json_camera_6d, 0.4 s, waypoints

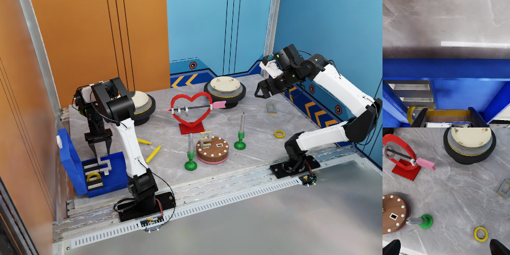R 294 -143 1274, -39 23 89, 83 -33 45, 94. L -353 105 1285, 10 94 32, 93 -20 31, 44. Camera 920, 0 -80 -60
{"right": {"position": [0.294, -0.143, 1.274], "rotation": [-0.398, -0.915, 0.062, 0.828, -0.329, 0.454], "gripper": 0.094}, "left": {"position": [-0.353, 0.105, 1.285], "rotation": [-0.351, -0.268, 0.897, 0.931, -0.200, 0.305], "gripper": 0.044}}

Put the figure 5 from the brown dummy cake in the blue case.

{"right": {"position": [0.291, -0.141, 1.274], "rotation": [-0.395, -0.916, 0.074, 0.833, -0.323, 0.450], "gripper": 0.094}, "left": {"position": [-0.345, 0.123, 1.291], "rotation": [-0.348, -0.234, 0.908, 0.929, -0.218, 0.300], "gripper": 0.002}}
